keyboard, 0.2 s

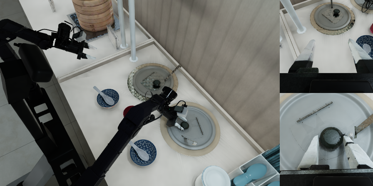R 218 900 430, 75 56 -35, -43 1 -90, 44. L -241 713 753, 91 42 1, 1 0 -100, 63. Camera 920, 0 82 57, 100 1 0

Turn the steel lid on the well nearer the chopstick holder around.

R> a1 f1 w1 z20
